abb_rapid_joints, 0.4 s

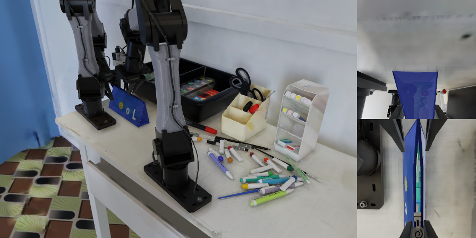R joints 71 103 80 -51 -7 -20, 109 151 103, -3 30 -95, 100 2 -3, 14. L joints 54 88 37 -75 25 -30, 99 255 46, 3 -68 -73, 100 5 -1, 34. Camera -363 -685 530, 55 67 -50, 77 -63 0
T_ROB_R: MoveAbsJ [70.7,102.8,80.2,-51.0,-6.5,-19.8], vmax, fine, tool0;
T_ROB_R: g_MoveTo 13.8;
T_ROB_L: MoveAbsJ [54.5,88.1,37.3,-74.9,25.3,-29.7], vmax, fine, tool0;
T_ROB_L: g_MoveTo 33.8;

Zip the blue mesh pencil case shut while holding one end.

T_ROB_R: MoveAbsJ [72.7,107.9,86.4,-50.4,-5.8,-18.2], vmax, fine, tool0;
T_ROB_R: g_MoveTo 7.6;
T_ROB_L: g_MoveTo 26.9;
